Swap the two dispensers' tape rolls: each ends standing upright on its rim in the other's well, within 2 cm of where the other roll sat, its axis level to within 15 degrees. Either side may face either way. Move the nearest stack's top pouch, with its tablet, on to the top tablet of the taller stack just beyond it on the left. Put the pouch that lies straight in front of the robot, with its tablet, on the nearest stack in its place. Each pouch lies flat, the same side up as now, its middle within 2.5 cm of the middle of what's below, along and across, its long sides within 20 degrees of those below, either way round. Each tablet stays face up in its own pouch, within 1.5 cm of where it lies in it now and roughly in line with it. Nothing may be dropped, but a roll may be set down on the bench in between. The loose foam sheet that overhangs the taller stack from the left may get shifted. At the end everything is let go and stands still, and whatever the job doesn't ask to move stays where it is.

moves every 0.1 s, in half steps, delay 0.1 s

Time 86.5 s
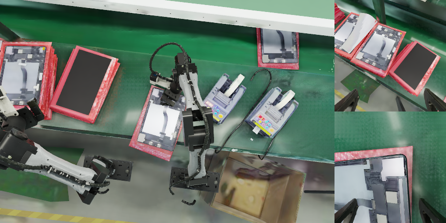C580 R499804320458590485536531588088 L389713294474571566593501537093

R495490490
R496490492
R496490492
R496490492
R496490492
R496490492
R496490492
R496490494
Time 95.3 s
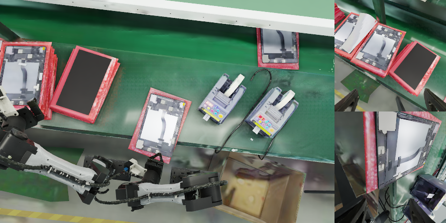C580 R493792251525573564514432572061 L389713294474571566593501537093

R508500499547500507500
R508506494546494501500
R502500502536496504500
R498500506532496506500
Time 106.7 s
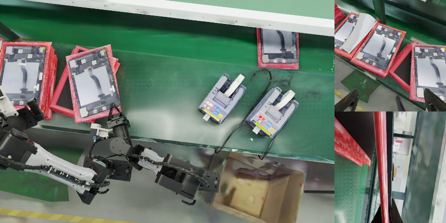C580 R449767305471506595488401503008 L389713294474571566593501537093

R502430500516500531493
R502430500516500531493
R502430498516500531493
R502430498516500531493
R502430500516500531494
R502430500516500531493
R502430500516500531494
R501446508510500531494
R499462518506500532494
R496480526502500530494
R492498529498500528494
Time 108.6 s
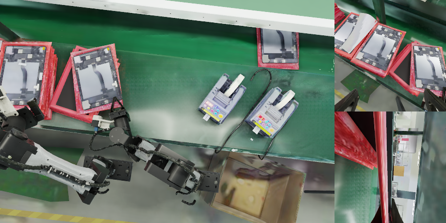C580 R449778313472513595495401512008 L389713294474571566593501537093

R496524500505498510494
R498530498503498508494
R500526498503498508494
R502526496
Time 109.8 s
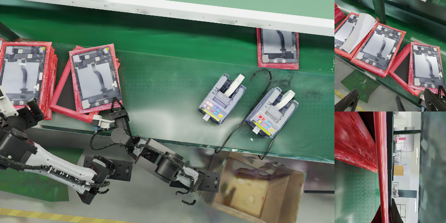C580 R447783314472508596503400509008 L389713294474571566593501537093

R507528492
R508528494
R507526492
R507526492
R507526492
R507526492
R508526494
R508526494
R506522494
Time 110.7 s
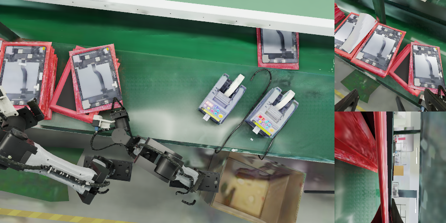C580 R447784314472508596504400509008 L389713294474571566593501537093

R506520494498498494494
R506520494498498494494
R504520494498498494494
R504520494498498494494
R504520494498498494494
R504518494498498494494
R504518494498498494494
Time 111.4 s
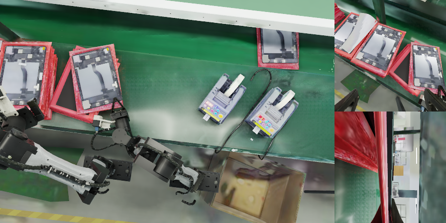C580 R448784314472507596504400509008 L389713294474571566593501537093

R504518494498498494494
R504518496498498494494
R504518496498498494494
R504516496498498494494
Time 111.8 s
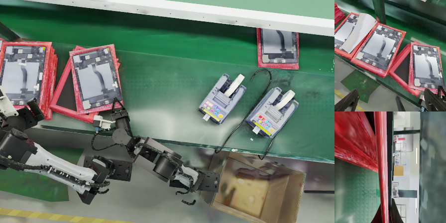C580 R448785314472507596504400509008 L389713294474571566593501537093

R504516496497498492494
R502516494497498492494
R502512496485498489514
R502506496471498486513
R504498496459498481520
R502478498455502487510
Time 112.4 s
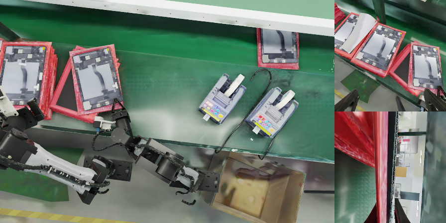C580 R448787313471516594499401516022 L389713294474571566593501537093

R502482500449502485510
R504496498445502481505
R519508483457500483500
R532512468471500488500
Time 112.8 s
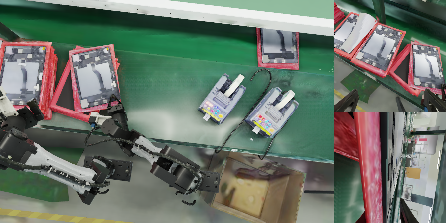C580 R446782315473537589494407537034 L389713294474571566593501537093

R543512451483500491500
R549504447492502495500
R551496447
R545486447
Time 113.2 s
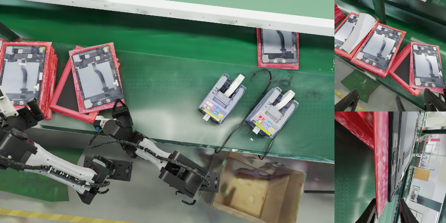C580 R453784309475547585489412546034 L389713294474571566593501537093

R547472451502498504500
R553470455504494504500
R547460483506482508500
R531452508511470509500
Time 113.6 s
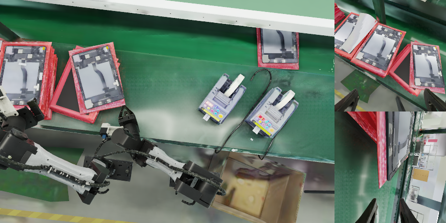C580 R458780303472544585492411544034 L389713294474571566593501537093

R511458541513460511516
R496468556515452511516
R484484557517444511509
R477498552519438513500
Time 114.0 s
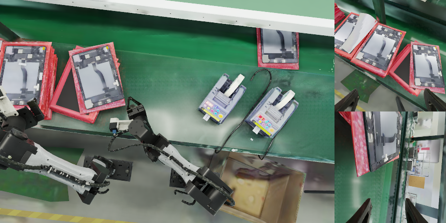C580 R465774311458537583494408538049 L389713294474571566593501537093

R477512542519436513500
R476510534519434513500
R476506526521434515500
R475502522523434517500
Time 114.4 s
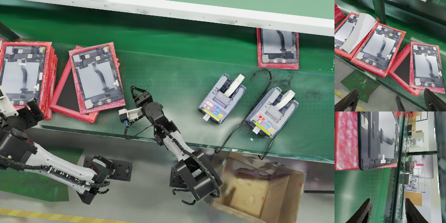C580 R466778321440532574492406534050 L389713294474571566593501537093

R473498520525434518500
R471496518527434518500
R469502510527436518500
R468506502525442516500
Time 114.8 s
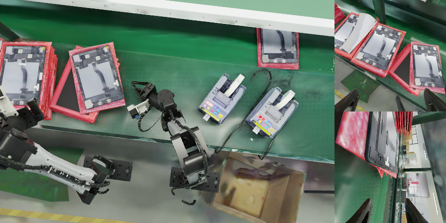C580 R466783327421522557492404527050 L389713294474571566593501537093

R472506494521452513500
R475506490517462511500
R479504489514468507500
R484510493510474505500
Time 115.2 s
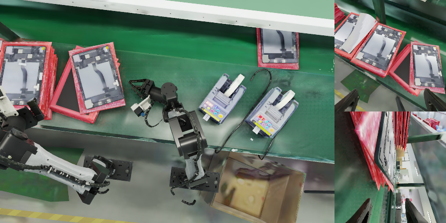C580 R462786329408510538495401516050 L389713294474571566593501537093

R488514495506480504500
R490518497504482504500
R492520499504484502500
R492520501502484502500
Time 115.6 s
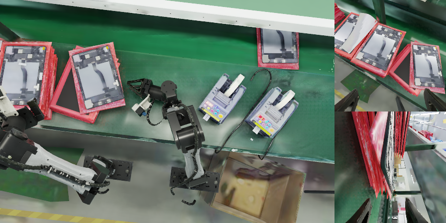C580 R460787329405506530497401511050 L389713294474571566593501537093

R496516500500488502500
R498512498500492500500
R500510496
R500510498
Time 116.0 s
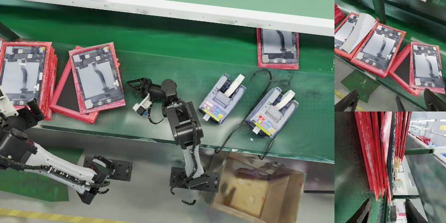C580 R459788329403504525498400509050 L389713294474571566593501537093

R500510500
R500510500
R500512500
R500512500
R500510500
R500512500
R500512500
R500512500
R500512500
R500512500
R500512500
R500512500
R502510500
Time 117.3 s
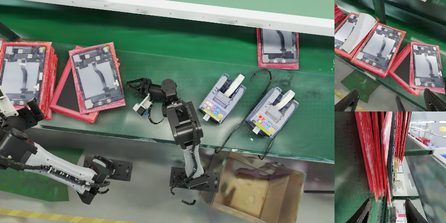C580 R459789329403504524498400509050 L389713294474571566593501537093

R502506500
hold
hold
hold
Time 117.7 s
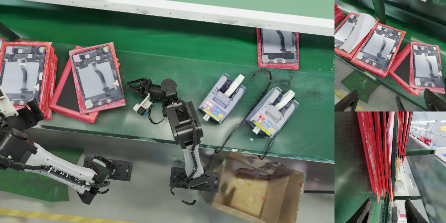C580 R459790329403505523497401510050 L389713294474571566593501537093

R481500509
R461500516500498500500
R441502524500496502500
R429504523
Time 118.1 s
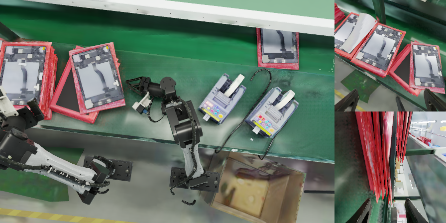C580 R458789331403505523498400509050 L389713294474571566593501537093

R435506518
R447506517492500501500
R471502514492502501486
R485498513494504500486
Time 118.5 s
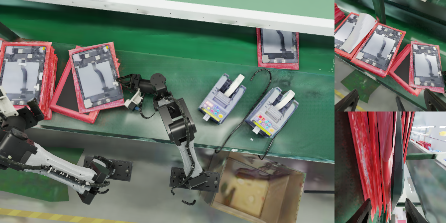C580 R448790333402504518498400507047 L389713294474571566593501537093

R491492509494506500479
R492484506496506500486
R492474506496506500480
R492466506498506500487
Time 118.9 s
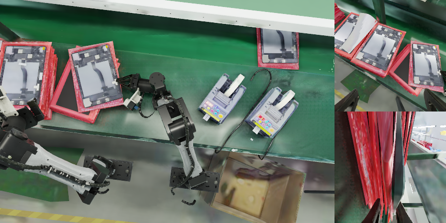C580 R447790334402504518498400508021 L389713294474571566593501537093

R492472506494506500483
R492480506494506500489
R492480506494506500491
R494480506494506500491
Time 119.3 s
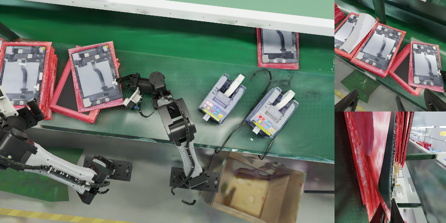C580 R447789334402504518498400508010 L389713294474571566593501537093

R492480506494506500492
R492468506494506500492
R494454506494506500492
R494424504496506500492
R492400504496506500492
R494374504502506506492
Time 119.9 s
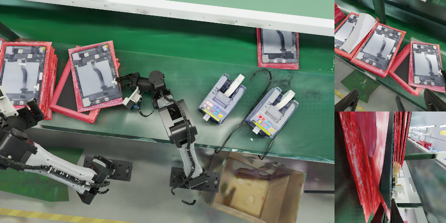C580 R447785334402505518497400509009 L389713294474571566593501537093

R496356504507504510493
R483348491515514517493
R469338478523522523493
R471358478527520522493
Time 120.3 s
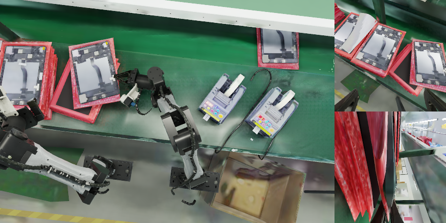C580 R447777335402507521496401515008 L389713294474571566593501537093

R464386466523524521493
R468408468521528521493
R472416470519534521493
R481406481523526523493
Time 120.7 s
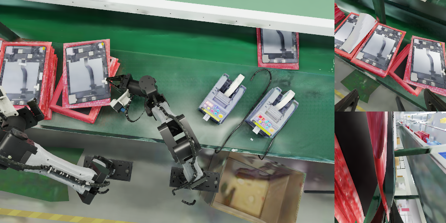C580 R441771330405506530499401514008 L389713294474571566593501537093

R485392487528526524493
R491384491530524526493
R493384488530524526493
R491384485530520526493
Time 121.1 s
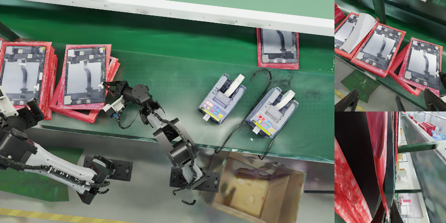C580 R437774326409509541498401516008 L389713294474571566593501537093

R491384483528518526493
R493382484528516528493
R493380484528516528493
R495380486530516530493
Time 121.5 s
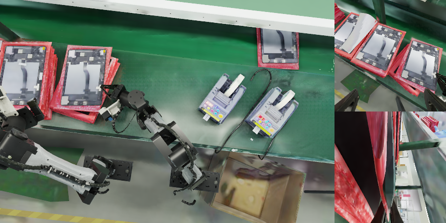C580 R434775324412510546497401517008 L389713294474571566593501537093

R497378488530512530493
R501376492530508530493
R504374496530506530493
R504374496530504530493
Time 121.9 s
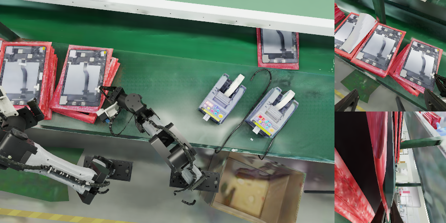C580 R433776323414511550497401516008 L389713294474571566593501537093

R504374494530502530493
R501374492530502530493
R501374492530502530493
R501374492530502530493
R501374492530502530493
R501372492530502530493
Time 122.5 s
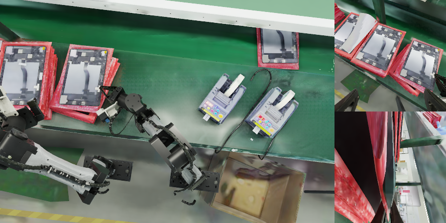C580 R434776323415511551497401516008 L389713294474571566593501537093

R501378492528502530493
R501398492526500526493
R502424494521500521493
R500440496517500517493
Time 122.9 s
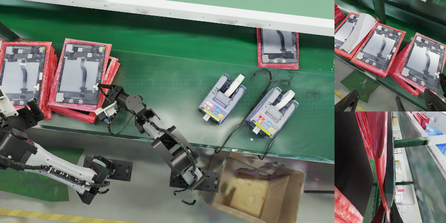C580 R434767323414502552503401510008 L389713294474571566593501537093

R502444496515500515493
R500444496515500515493
R500444496515500515493
R502444496517500515493
R502444496517500515493
R500444494517500515493
R500444496517500515493
R500444496517500515493
R502444496517500515493
R502444496517500515493
R502444496517500515493
R499462490513498511493
R499482486510496507493
R499502480506494502493
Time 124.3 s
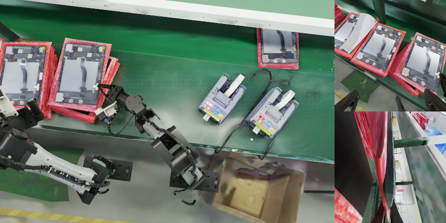C580 R434767323414502552504401510008 L389713294474571566593501537093

R497518478504492498493
R495528480506492496493
R493538482506492496493
R493548484506494498493
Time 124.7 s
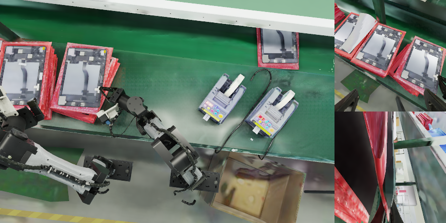C580 R435771321414506551501401513008 L389713294474571566593501537093

R493558488506494498493
R491554491508494501493
R492538495512496505493
R492530495510496505493
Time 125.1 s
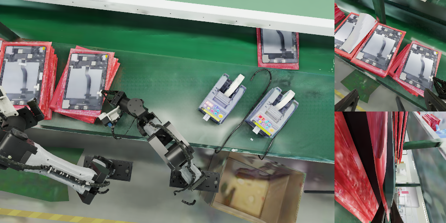C580 R434780320414509550498401514008 L389713294474571566593501537093

R490530493506496504493
R488530495504496502493
R488532495
R488528495
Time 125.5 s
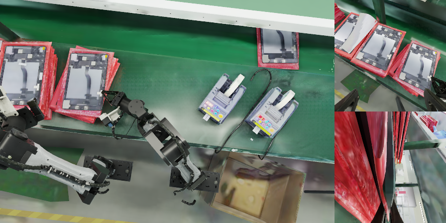C580 R434783320413505550500401511008 L389713294474571566593501537093

R486528495
R482530495
R480534497
R480536497
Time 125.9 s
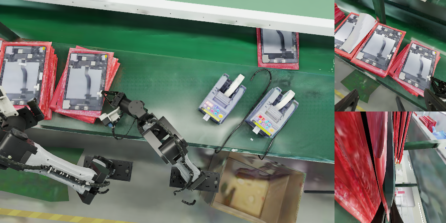C580 R433784320413504550501400509008 L389713294474571566593501537093

R484534495
R486532495498496496493
R488530493496496496493
R488530495496496496493
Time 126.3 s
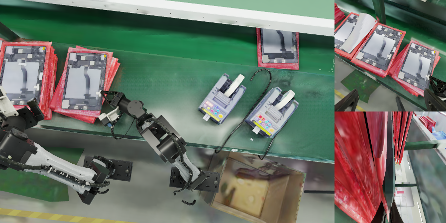C580 R432785321413503550501400508008 L389713294474571566593501537093

R488530493496496496493
R490530493496496496493
R490530495496496496493
R490530495496496496493
R490530493496496496493
R490530493496496496493
R490530495496496496493
R490530495496496496493
R490530495496496496493
R490530495496496496493
R490530495496496496493
R492528493496496496493
R494526492494496494493
R496522492494496494493
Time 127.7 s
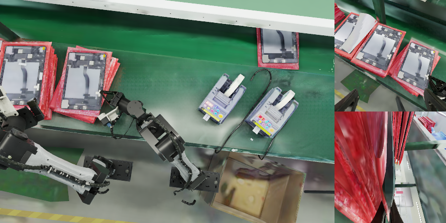C580 R432785321413502550502400507008 L389713294474571566593501537093

R496522492494496494493
R496522492494496494493
R495522490494496494493
R495522490494496494493
R496522492494496494493
R496522492494496494493
R496522492494496494493
R496518492487496483514
R496512492482496471513
R496506492475496459520
R497512490469498448510
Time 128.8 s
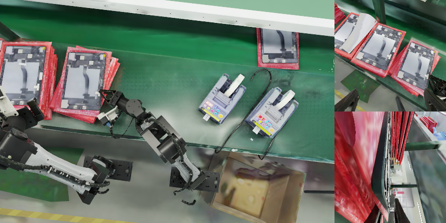C580 R431784321413504550500400509020 L389713294474571566593501537093

R501512488467498446510
R507514488466500444505
R527514482477500457500
R545516475484502469500
